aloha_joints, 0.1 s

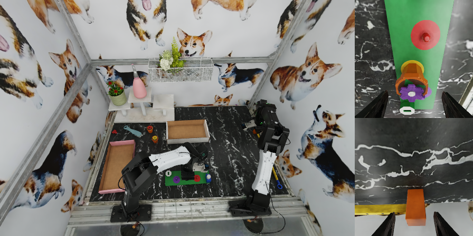R joints -20 143 131 -70 13 -110, 471 -516 47, 3 -26 -96, 100 -1 3, 51. L joints -58 108 79 -62 0 31, 176 15 65, -1 2 -100, -100 0 1, 71. Camera -121 78 895, 65 -3 -76, -4 -100 0
[-1.015, 1.879, 1.371, -1.081, 0.005, 0.544, 0.77, -0.355, 2.503, 2.287, -1.228, 0.234, -1.918, 0.56]

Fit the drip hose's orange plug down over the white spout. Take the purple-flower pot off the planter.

[-1.011, 1.901, 1.328, -0.995, 0.012, 0.541, 0.76, -0.355, 2.503, 2.287, -1.228, 0.234, -1.918, 0.54]
